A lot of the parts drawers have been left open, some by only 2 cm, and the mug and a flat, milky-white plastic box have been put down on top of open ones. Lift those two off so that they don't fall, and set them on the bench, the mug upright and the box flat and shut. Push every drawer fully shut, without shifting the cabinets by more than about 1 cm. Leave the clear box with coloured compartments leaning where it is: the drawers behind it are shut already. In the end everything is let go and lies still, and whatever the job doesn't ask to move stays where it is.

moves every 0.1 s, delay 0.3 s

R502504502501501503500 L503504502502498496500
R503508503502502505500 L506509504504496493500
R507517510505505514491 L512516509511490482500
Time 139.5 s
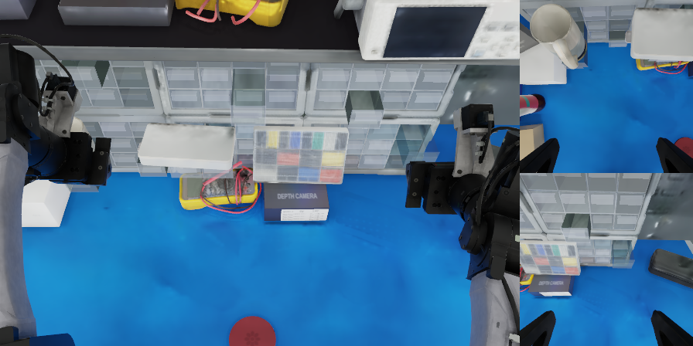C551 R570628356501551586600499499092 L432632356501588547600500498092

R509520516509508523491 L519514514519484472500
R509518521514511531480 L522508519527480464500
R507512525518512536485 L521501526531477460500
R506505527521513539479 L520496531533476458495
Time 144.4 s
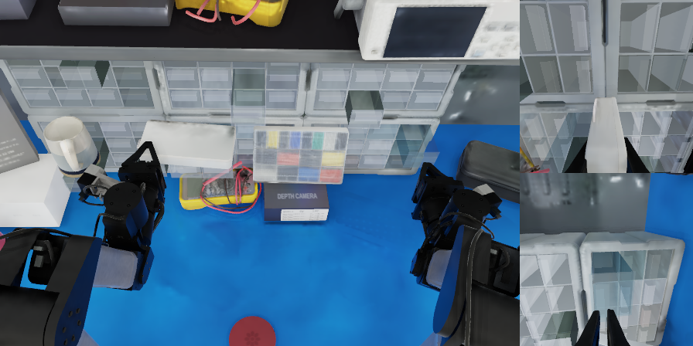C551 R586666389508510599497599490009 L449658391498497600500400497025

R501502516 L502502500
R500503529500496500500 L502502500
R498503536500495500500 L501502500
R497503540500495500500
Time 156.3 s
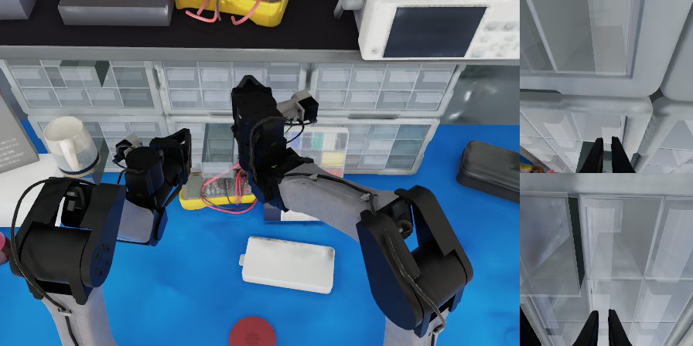C551 R497632411493501600501600499011 L464666411526507596501400507010

R500502502 L498507503
R500502502 L498507503
R500502502 L498507503
R500501502 L499507503
R500501499500500500507 L498504498498499501516
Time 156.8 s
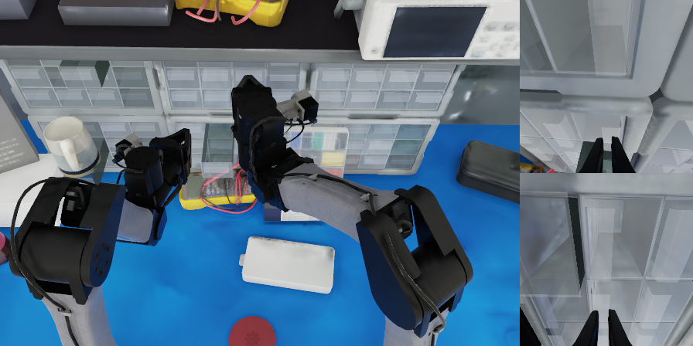C551 R497632411493501600501600499011 L464666411526507596501400507010

R500501496500500500507 L498501493498498501516
R500499491500500500511 L497500484500500511508
R500496487501500500507 L496498476503502520500
R504488480503498501500 L491503469503505535500
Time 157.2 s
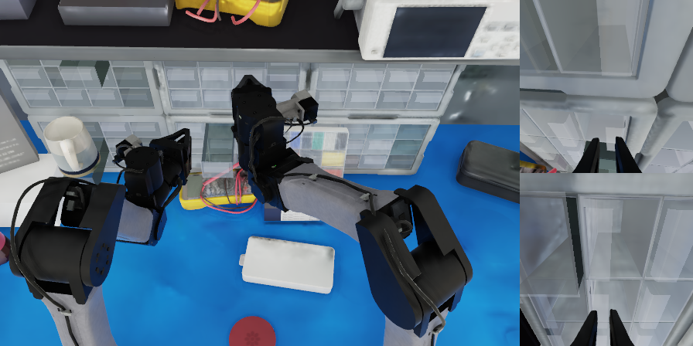C551 R497632411493502600501600498017 L464668411526510596502400510024

R508482472505497501500 L487509467503507546500
R518470466510494502490 L485517471502509554495
R525456464515490503490 L486525473501510558495
R527454468516489503490 L487530476499511560495
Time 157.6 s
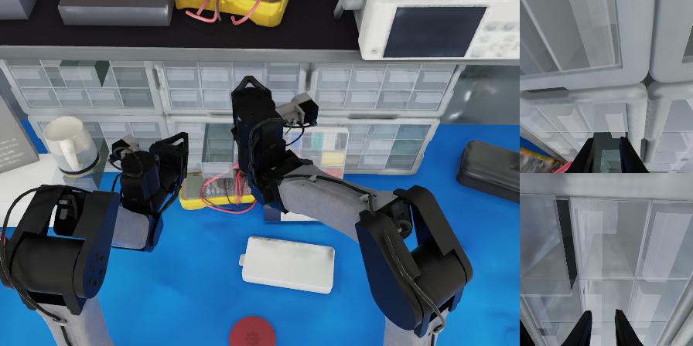C551 R499635409494504600502600496024 L461666405526512596527404504025

R528457474516489502495 L486532477499512560500
R521468481512490501500 L485531480499512561500
R514478484508491499500 L484531481499512561500
R506485487505492498500 L484531482499511561494
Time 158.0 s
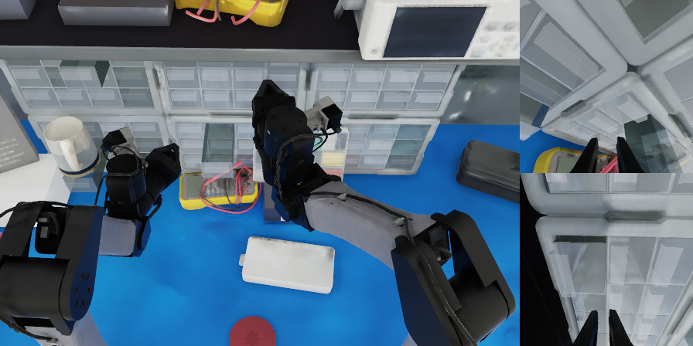C551 R509624402490493599498600507010 L456671401524522595574433497018

R502489488504492498500 L481530483500510561494
R499492488503493498500 L476531485500509561495
R497494488503494498500 L472532487500508561500
R496495488503495498500 L471536489499506555500
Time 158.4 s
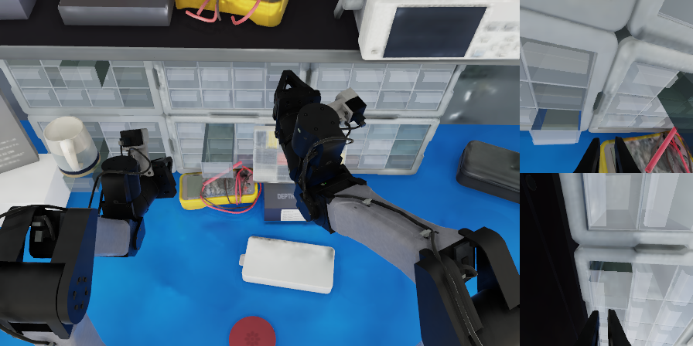C551 R515620402487488598497599512010 L453677399520532592598485484013

R496494488503495498500 L471541490498505549500
R497494488503495499500 L475536491498503534500
R497493488503496499500 L479525494500501521500
R498492495503497499500 L486511501502499511500
